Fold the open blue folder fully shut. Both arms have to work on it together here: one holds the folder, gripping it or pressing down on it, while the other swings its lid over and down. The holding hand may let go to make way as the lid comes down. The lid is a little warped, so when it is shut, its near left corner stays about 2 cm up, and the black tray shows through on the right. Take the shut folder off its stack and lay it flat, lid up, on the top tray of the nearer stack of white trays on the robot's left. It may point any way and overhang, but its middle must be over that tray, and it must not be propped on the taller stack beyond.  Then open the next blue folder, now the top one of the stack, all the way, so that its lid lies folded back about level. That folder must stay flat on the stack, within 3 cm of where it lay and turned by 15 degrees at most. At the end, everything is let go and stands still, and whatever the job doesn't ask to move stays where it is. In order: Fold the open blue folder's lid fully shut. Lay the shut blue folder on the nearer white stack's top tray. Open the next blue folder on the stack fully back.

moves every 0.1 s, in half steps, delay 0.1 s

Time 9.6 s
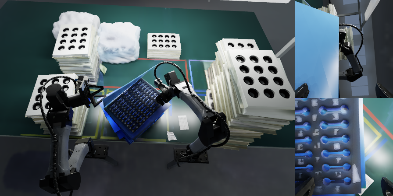C561 R530712371471591529572501569093 L455652339593503537507400493093

R526458573515498509500 L510518493
R526462571512496507500 L510520495
R528464572512496507500 L512524495496500504500
R535466588512496507500 L517526489
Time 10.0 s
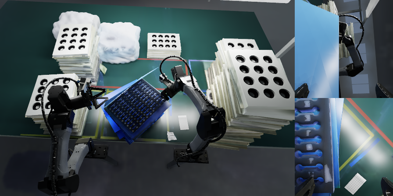C561 R538712379471592528572502569093 L457654337594504535507401492093

R528468572512498507500 L512518495
R518474575510498505500 L512524493496500504500
R511476583508496504500 L514528493496500504500
R510480600508496504500 L517536489496502506500
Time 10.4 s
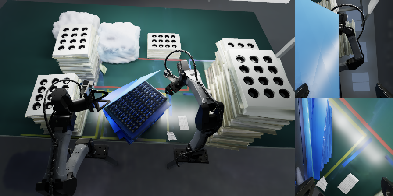C561 R544712388472592526572503569093 L459657334594505532508401492093

R497498576506498500500 L523554487494504508500
R483514543502500496500 L523566487495502510500
R488508505 L521586491493500510500
R501498490508500498500 L516592497493498512500
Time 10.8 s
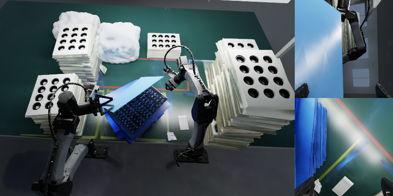C561 R546716397472593523571504570093 L463663331596508528510401494093

R508488496512502499500 L508562508497494510500
R505464514518504501500 L503560514501492510500
R498446534526504502500 L501564516501492510500
R496444536526504502500 L499558514500492508500
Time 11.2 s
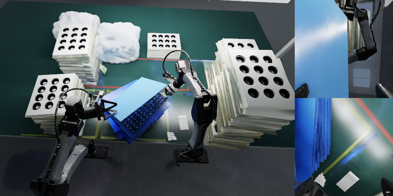C561 R546723390475596515570508571093 L465677330595514527514401501093

R496448534524504503500 L499560518498490508500
R496450534524504503500 L497556518501490510500
R498456530520504503500 L497552518500490508500
R497468524514502503500 L495548518498490508500
